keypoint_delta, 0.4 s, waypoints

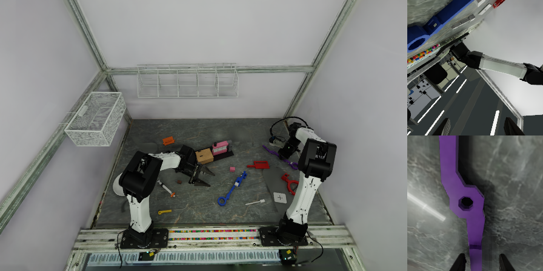R 491 852 539, 0 100 2, 75 -2 66, 33. L 38 743 337, 91 13 -40, 39 -62 68, 54. Camera 871, 1 77 64, 100 -1 0

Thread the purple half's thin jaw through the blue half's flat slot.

R499504497495499494501500500 L500500500502497503498503497
